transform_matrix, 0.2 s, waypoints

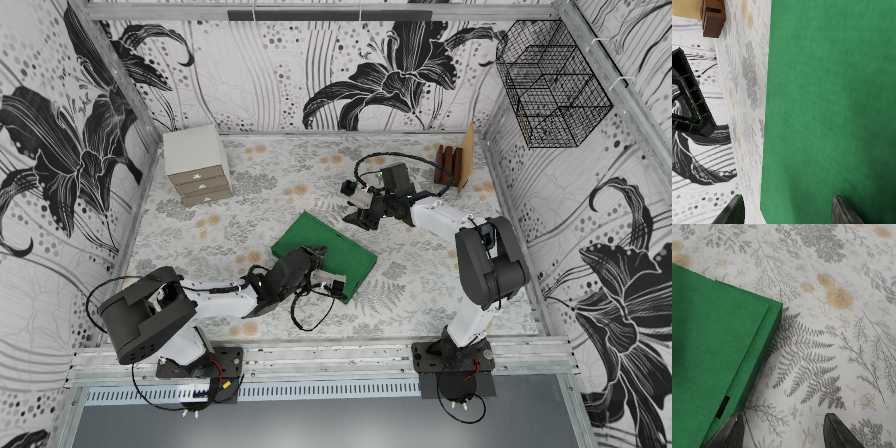R 371 -63 103, 29 72 -63, 95 -30 9, 50. L 246 15 76, 67 -54 -52, -48 22 -85, 50. Camera -151 1 936, 50 -3 -87, -3 -100 2
right matrix: 0.122 0.951 0.285 0.371 0.628 -0.297 0.719 -0.063 0.768 0.091 -0.634 0.103; gripper: 0.050
left matrix: -0.571 -0.479 0.667 0.246 -0.814 0.224 -0.536 0.015 0.108 -0.849 -0.518 0.076; gripper: 0.050

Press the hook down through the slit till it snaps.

right matrix: 0.107 0.947 0.304 0.375 0.608 -0.305 0.733 -0.065 0.787 0.106 -0.608 0.116
left matrix: -0.586 -0.433 0.686 0.250 -0.797 0.150 -0.586 0.003 0.150 -0.889 -0.433 0.104
